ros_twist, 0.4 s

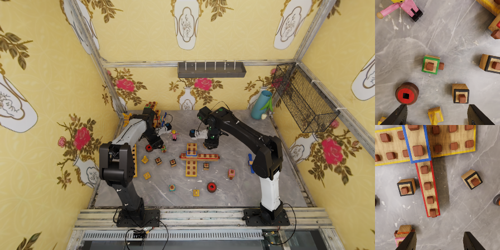R 329 -55 167, 8 5 -100, 98 -17 7, 47. L 364 240 131, 15 -18 -97, -85 -53 -3, 63. Camera -141 58 882, 65 1 -76, 0 -100 -2

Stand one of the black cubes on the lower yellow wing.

right_twist: {linear: {x: 0.002, y: 0.001, z: 0.005}, angular: {x: 0.00, y: -0.02, z: -0.01}}
right_gripper: {position: 0.047}
left_twist: {linear: {x: -0.080, y: 0.007, z: -0.070}, angular: {x: 0.24, y: 0.24, z: 0.00}}
left_gripper: {position: 0.063}
